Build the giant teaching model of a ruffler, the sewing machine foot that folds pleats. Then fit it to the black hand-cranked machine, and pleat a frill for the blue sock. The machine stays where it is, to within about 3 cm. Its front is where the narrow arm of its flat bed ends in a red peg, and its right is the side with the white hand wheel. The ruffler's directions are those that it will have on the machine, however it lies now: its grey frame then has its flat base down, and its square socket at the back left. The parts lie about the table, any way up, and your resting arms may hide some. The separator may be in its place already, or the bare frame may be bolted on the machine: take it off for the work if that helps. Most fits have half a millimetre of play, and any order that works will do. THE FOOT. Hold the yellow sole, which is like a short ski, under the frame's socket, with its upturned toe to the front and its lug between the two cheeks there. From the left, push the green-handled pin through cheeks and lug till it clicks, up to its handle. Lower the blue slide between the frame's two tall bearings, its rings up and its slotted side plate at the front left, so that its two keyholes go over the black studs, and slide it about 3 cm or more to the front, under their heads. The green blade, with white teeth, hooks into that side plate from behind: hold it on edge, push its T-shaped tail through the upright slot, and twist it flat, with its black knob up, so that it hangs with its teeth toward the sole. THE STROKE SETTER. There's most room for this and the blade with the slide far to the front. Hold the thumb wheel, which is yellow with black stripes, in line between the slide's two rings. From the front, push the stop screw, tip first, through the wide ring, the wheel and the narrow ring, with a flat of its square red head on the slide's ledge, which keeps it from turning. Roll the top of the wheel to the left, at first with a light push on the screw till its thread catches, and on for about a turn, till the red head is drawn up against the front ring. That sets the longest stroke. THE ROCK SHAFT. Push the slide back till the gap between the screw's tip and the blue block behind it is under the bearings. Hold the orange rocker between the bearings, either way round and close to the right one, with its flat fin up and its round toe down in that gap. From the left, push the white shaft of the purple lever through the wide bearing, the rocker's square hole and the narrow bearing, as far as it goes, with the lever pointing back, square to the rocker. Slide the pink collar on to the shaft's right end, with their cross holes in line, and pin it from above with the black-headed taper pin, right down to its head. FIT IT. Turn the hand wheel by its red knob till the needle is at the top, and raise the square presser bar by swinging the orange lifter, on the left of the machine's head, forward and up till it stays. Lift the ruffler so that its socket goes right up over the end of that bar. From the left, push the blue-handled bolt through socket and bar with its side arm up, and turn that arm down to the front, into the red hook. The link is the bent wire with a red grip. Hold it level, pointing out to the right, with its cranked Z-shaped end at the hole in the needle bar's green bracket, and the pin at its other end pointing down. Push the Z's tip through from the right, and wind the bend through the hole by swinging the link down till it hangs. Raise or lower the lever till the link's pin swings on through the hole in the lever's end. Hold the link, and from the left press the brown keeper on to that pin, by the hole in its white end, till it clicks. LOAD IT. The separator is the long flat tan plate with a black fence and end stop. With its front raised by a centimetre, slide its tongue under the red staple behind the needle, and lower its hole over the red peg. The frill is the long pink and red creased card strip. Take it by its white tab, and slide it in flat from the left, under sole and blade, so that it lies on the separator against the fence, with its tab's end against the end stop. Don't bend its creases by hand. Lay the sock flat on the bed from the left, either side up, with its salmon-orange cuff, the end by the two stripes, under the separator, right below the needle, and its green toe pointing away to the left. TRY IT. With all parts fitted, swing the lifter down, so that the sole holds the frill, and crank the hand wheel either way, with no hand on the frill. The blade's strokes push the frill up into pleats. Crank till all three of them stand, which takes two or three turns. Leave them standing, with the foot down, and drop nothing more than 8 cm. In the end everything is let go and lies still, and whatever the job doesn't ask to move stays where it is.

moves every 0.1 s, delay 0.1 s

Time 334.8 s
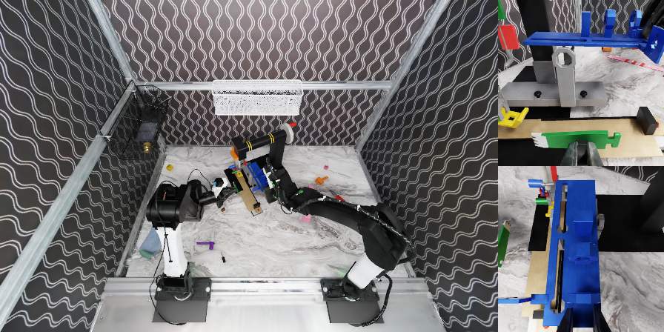C550 R520691377469566568590498543016 L483704381589516543543503410009

R502514494495499502490
R501514494495499501490
R501514494496499501490
R501513493496499501490
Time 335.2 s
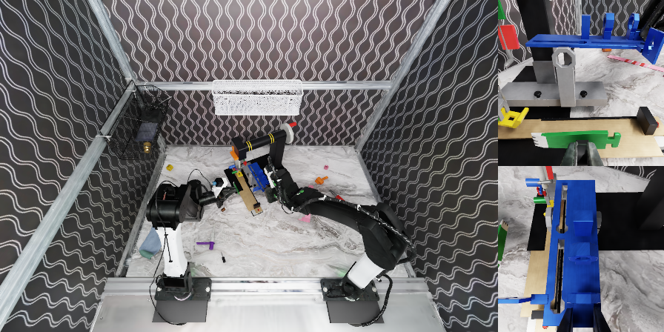C550 R521691377468567568591500543016 L483704381589516543543503410009

R501513493496499501490
R501513493496499500490
R501510495496499500490
R500506497
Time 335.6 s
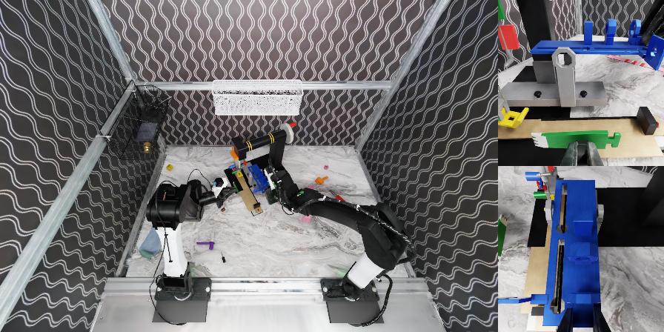C550 R521693376468568566590501543016 L483704381589516543543503410009

R500504498
R500504498
R501503498
R501503498
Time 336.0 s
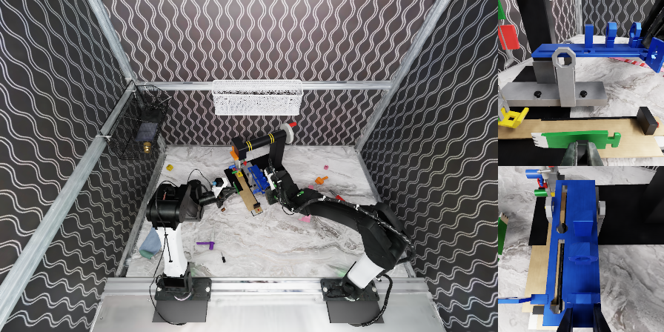C550 R521694376467568565590502543016 L483704381589516543543503410009

R501502499
R501502499
R501502499
R501502499
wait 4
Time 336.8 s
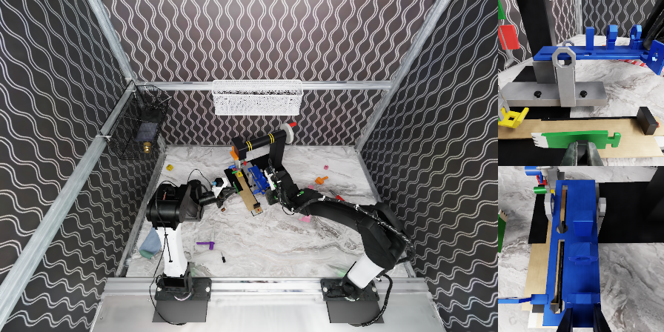C550 R521695375467569565590502543016 L483704381589516543543503410009

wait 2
R498500502502500501490
R497501503503500502490
R497507504503500502490
R495509505503500503490
R494510506504500503490
R494510507504500503490
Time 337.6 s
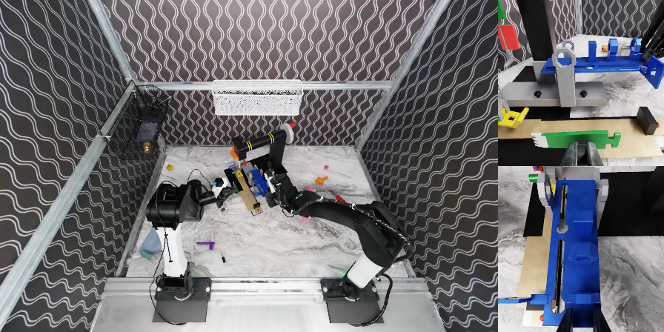C550 R522700375468570564590502543016 L483704381589516543543503410009

R494509508504500503490
R493507510503500502490
R491504515503500502490
R490501520502500502490
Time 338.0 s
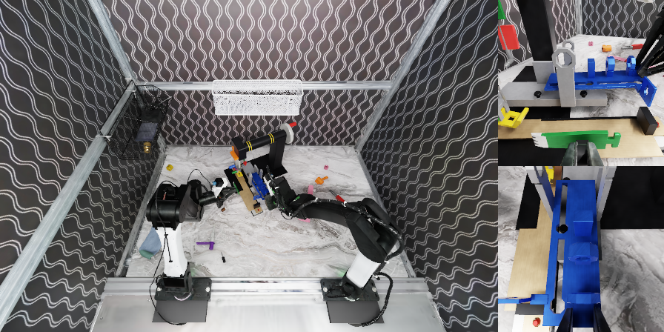C550 R521706375469572563590501543016 L483704381589516543543503410009

R486494527503500502490
R484489531503500502490
R483488533504499502490
R480489540505500504490
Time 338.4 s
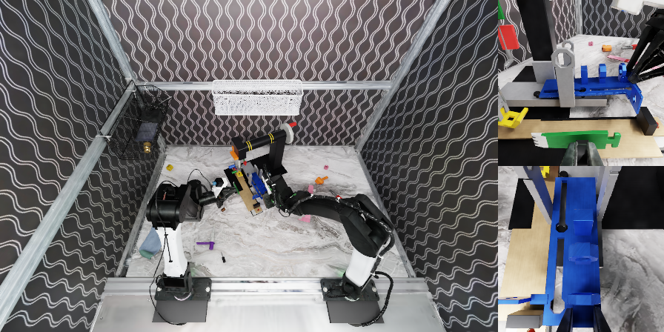C550 R520708378471574560590501543016 L483704381589516543543503410009

R481489538507500505490
R482488539509500506490
R483488539511500506490
R484487540511501506490
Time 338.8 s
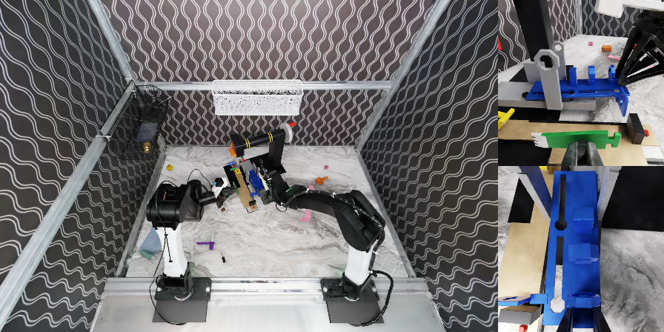C550 R517709381470576557590502544016 L483704381589516543543503410009

R485486538511501506490
R488485533510502506490
R493486522508502504490
R493487521507502503490
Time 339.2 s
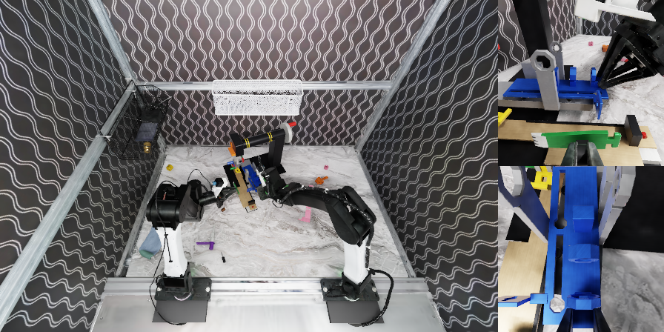C550 R514710388468573560589503545016 L483704381589516543543503410009

R494487519507502503490
R496490516506502502490
R497493513505502501490
R498493512504502501490
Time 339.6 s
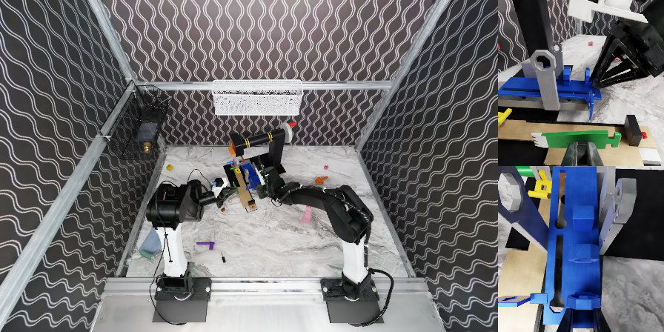C550 R513710390467571562590503544016 L483704381589516543543503410009

R498493511504502501490
R499492510504502501490
R499493510504502501490
R499493510504502500490
R499493510504502501490
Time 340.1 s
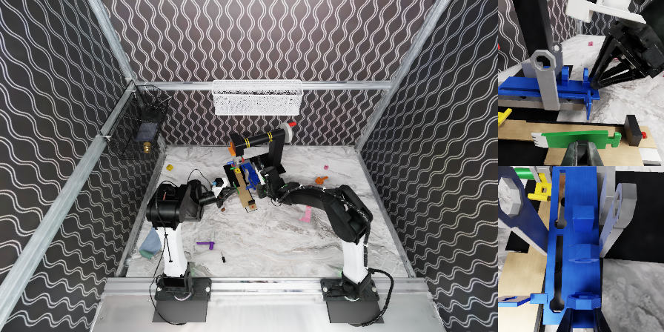C550 R512710391467571562590503544016 L483704381589516543543503410009

R500493509503501500490
R500493507503501500490
R501493506
R501494504
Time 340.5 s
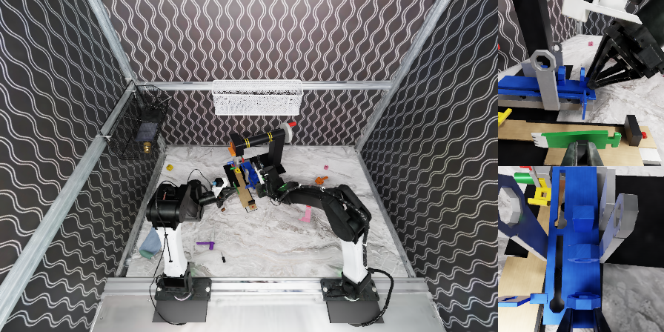C550 R512710392467570563590503544016 L483704381589516543543503410009

R501494504
R501495504
R501495503
R502496503
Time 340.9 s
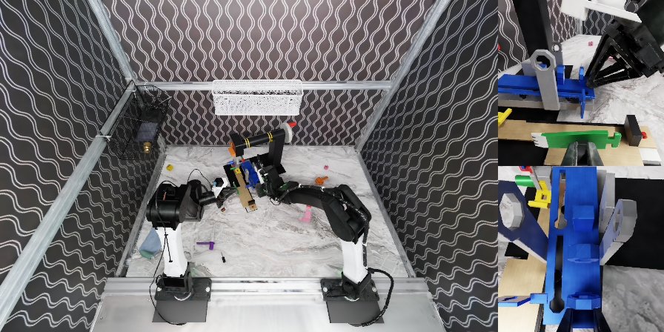C550 R512709393467570564590502544016 L483704381589516543543503410009

R502497502
R502497502
R502497502
R502497502
R501497502
R501498501
R501498501
R501498501
R501498500
R501499500
hold
R503503496496502498490
R505507492493503496490
R503507492490504495490
R501507491489505494490
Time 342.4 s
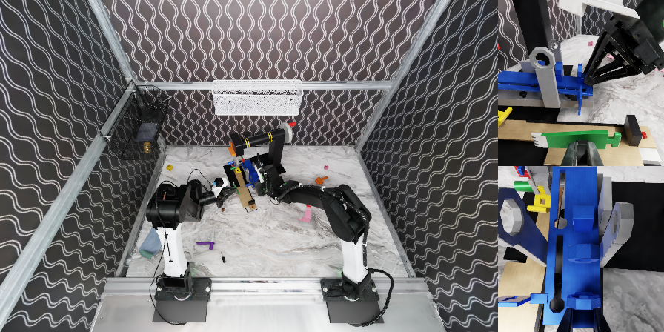C550 R512708394468570564590501543016 L483704381589516543543503410009

R498508492488505494490
R496512492488504494490
R496516493489503495490
R496519493491502495490
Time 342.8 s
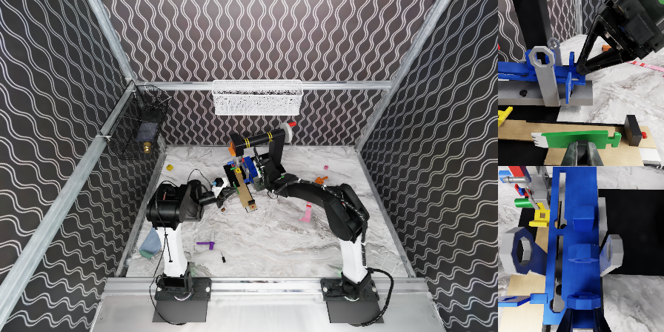C550 R510703396472572563592502539016 L483704381589516543543503410009

R495520493492501496490
R496520491493500496490
R497521492493500497490
R497521494493500497490
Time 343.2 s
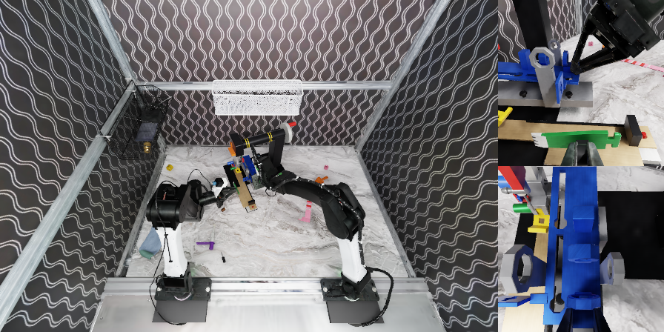C550 R509702398473573563593501538016 L483704381589516543543503410009

R497521496493500497490
R497521496493500497490
R498520495493500497490
R498520495494500498490
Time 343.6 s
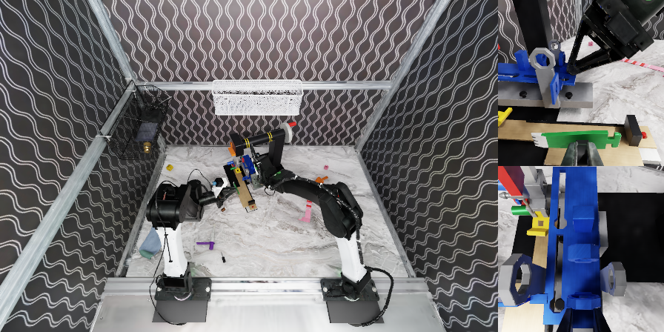C550 R509703399474574563593501538016 L483704381589516543543503410009

R498520495494500498490
R498520495495500499490
R498520495495500499490
R498520495495500499490
R498520495495500499490
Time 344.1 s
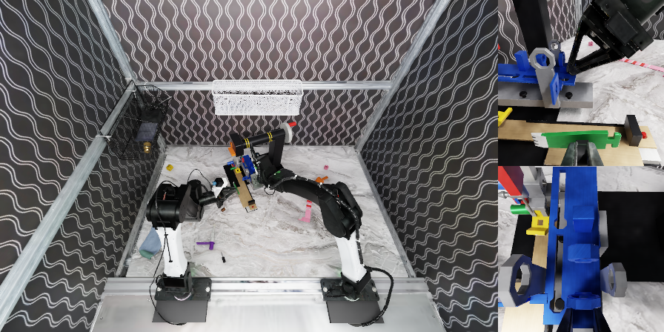C550 R509703399475574562593500538016 L483704381589516543543503410009

R498517495495500499490
R498512495496500499490
R499505495
R499501495
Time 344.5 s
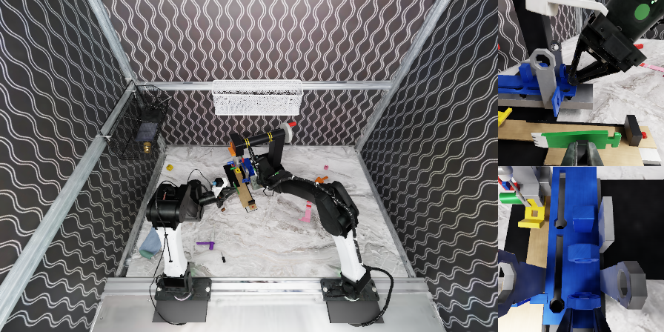C550 R508707399475576560593501537016 L483704381589516543543503410009

R500500496
R500500496
R500500496
R500501496
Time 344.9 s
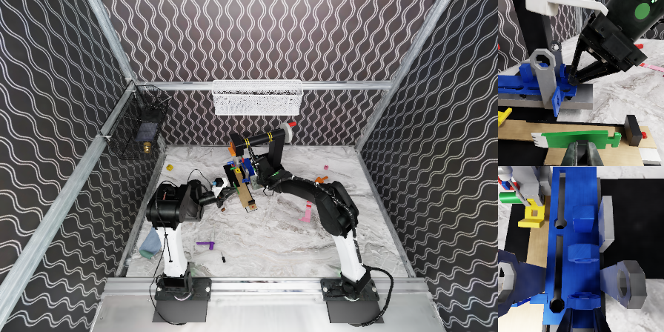C550 R508707399476576560593501537016 L483704381589516543543503410009

R500501497
R500501497
R499500498
hold
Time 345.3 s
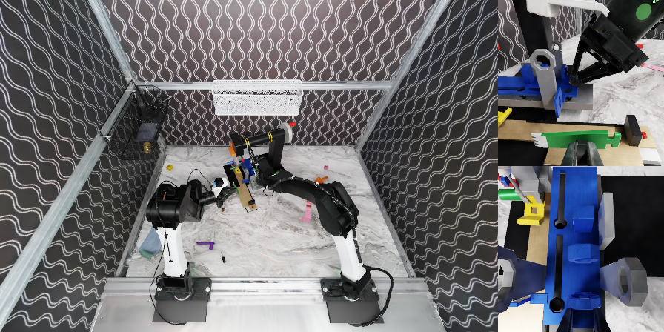C550 R509708398476577559593501537016 L483704381589516543543503410009

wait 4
R498500499
R496501499
R496503499501500501490
R496504499
R497505499
R498505499
R499507498
R499508498
R500511499
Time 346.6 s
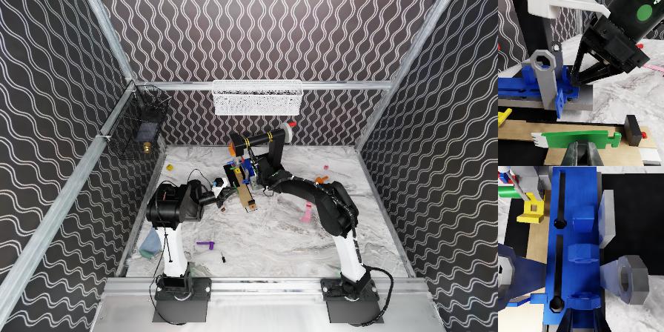C550 R509708398476577559593501537016 L483704381589516543543503410009

R500511501
R501511501
R500510500
R499510499
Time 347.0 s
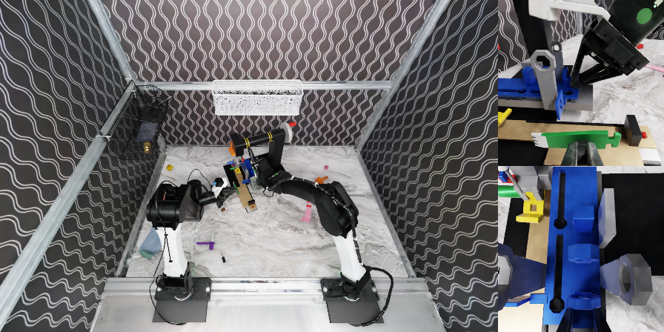C550 R508709398476577559593501536016 L483704381589516543543503410009

R499510498
R498510498
R499510498
R500510498
R501509498
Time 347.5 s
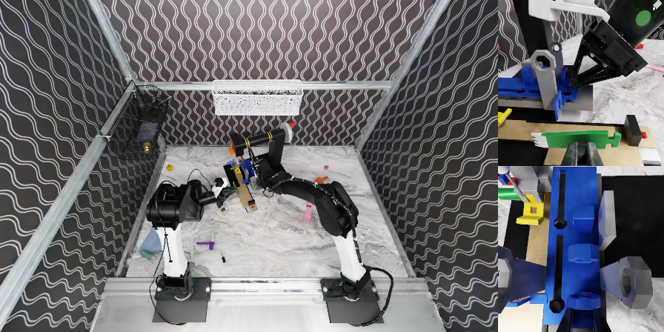C550 R508709398475576560593502536016 L483704381589516543543503410009

R501509497
R501509496
R501509497
R502509497
R502509497
R502509497
R501509497
R501509497
R500507496
R498504495
R498503495
R498502495
R498502495
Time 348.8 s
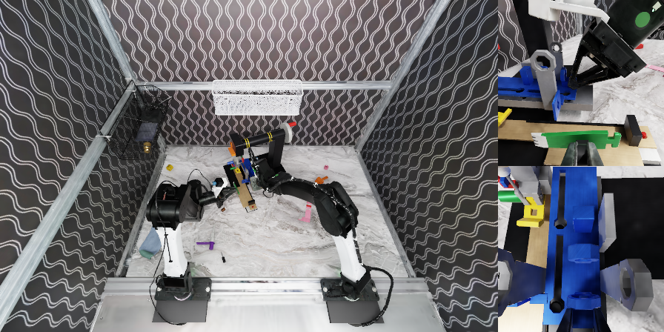C550 R508709398475575561593502536016 L483704381589516543543503410009

R499502494
R499502493
R499503492497500499490
R500503493497500499490
R501503493497500499490
R502504494497500499490
R502504496497501499490
R502504495497500499490
R502504495497500499490
R502504495497500499490
R502504495497500499490
R502504495497500499490
R502504495497500499490
R502504495497500499490
R502504496497500499490
R502504496497500499490
R502504496497500498490
R502504496497500498490
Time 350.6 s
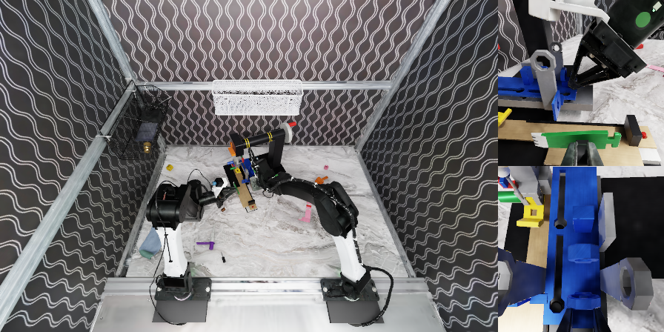C550 R508709398475575561594502535016 L483704381589516543543503410009

R502503496497500498490
R502503497
R502503498
R501503499
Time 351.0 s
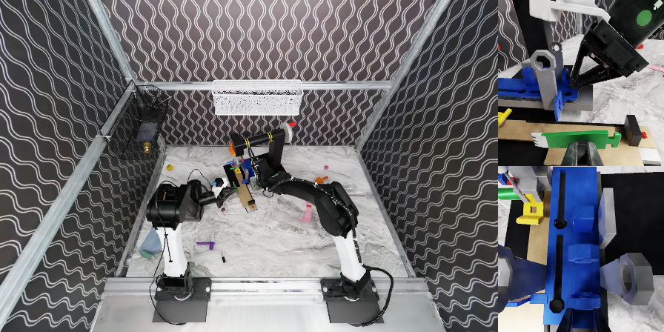C550 R508709398476576560594503535016 L483704381589516543543503410009

R501503499
R501503499
R501503499
R501503499
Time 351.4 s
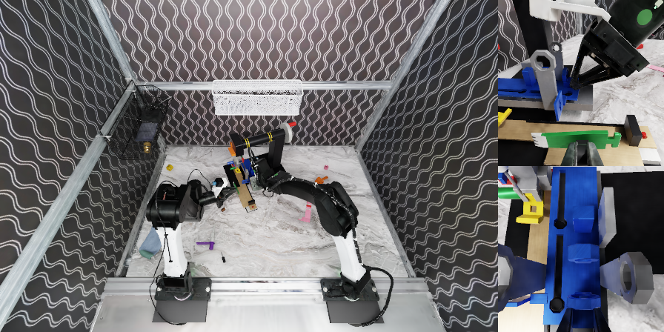C550 R508709398476577559594502535016 L483704381589516543543503410009

R501503500
R501503499
R501503499
R501503500
R501503500
R499503498
R498503497
R498503497
R497504496
R497504496
R496504496
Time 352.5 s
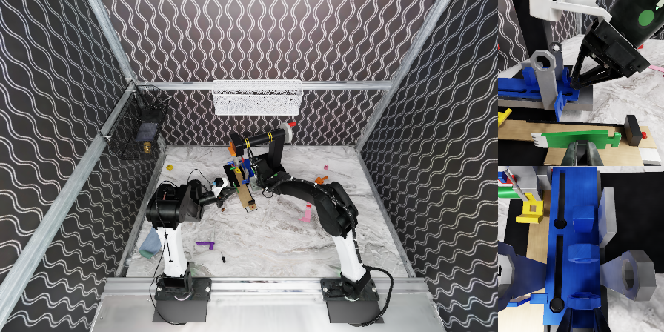C550 R508709397477577560594501534016 L483704381589516543543503410009

R496504496
R497504496
R496504496
R496504496
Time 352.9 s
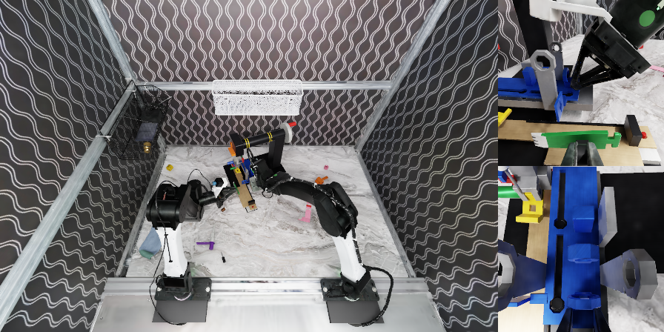C550 R508709397478576560594500534016 L483704381589516543543503410009

R497504497
R497504497
R497504497
R497504497
R498503498
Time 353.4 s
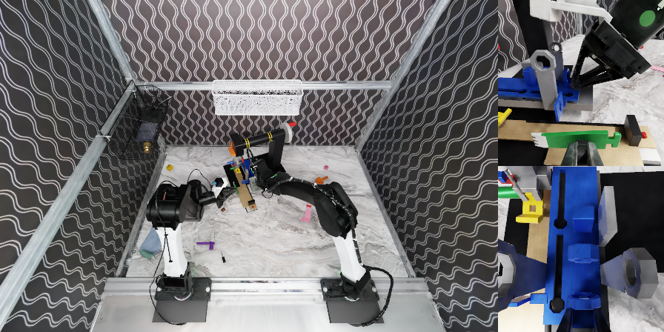C550 R508709397478576560594501534016 L483704381589516543543503410009

R498503498
R498503498
R498503498
R498503498
R499503498
R499503498
R499503498
R499503498
R499503498
R499503498
R499502498
R499501498
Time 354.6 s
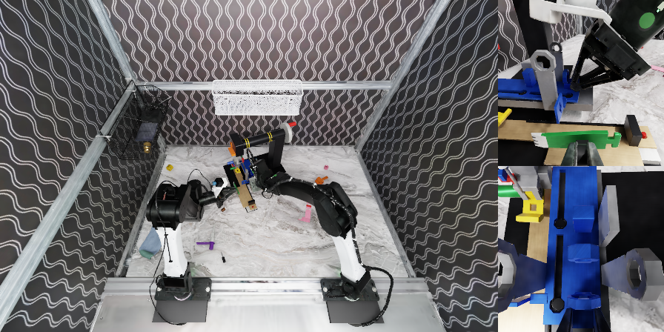C550 R508709397477576560594501534016 L483704381589516543543503410009

R500501498
R499501498
R499501498
R499501498
R500501498
R500501498
R499501498
R499501498
R501503499
R502505500
R502506500
R502507500
R503503500
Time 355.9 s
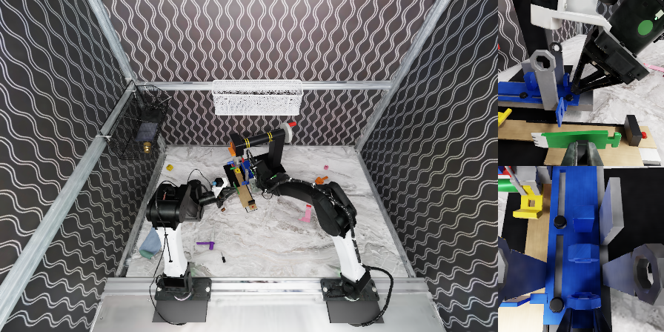C550 R508711397477577560594500535016 L483704381589516543543503410009

R503504500
R503504500
R503504500
R503504500
